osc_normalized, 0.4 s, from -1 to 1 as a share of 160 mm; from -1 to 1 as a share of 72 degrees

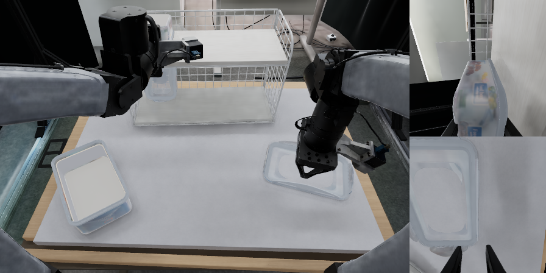R 260 -230 84, 2 0 -100, -96 27 -1, 30. L 485 102 253, 99 0 -16, -16 0 -99, 42. Camera -67 -29 556, 66 2 -75, 2 -100 -1

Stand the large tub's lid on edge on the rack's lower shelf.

[0.000, 0.000, 0.004, 0.005, 0.006, -0.004, 0.36, 0.003, 0.003, -0.014, 0.001, 0.006, 0.000, 1.00]
